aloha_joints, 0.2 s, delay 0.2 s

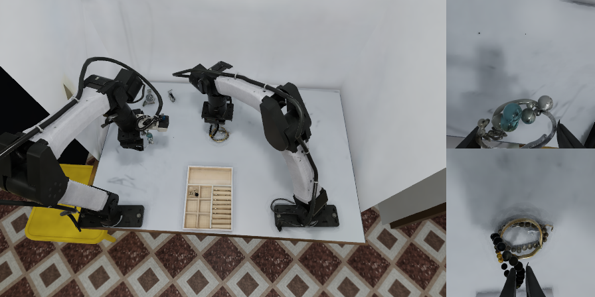R joints 42 125 104 -71 1 48, 308 -28 74, -1 -1 -100, -10 -99 1, 8. L joints -19 81 64 -71 6 65, 221 218 133, 0 -10 -99, -99 -12 1, 68. Camera -196 -45 872, 46 0 -89, 0 -100 0
[-0.328, 1.410, 1.110, -1.242, 0.104, 1.127, 0.74, 0.735, 2.177, 1.817, -1.232, 0.012, 0.841, 0.08]

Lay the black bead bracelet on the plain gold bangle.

[-0.328, 1.410, 1.110, -1.242, 0.104, 1.127, 0.68, 0.722, 2.163, 1.777, -1.207, 0.012, 0.832, 0.03]
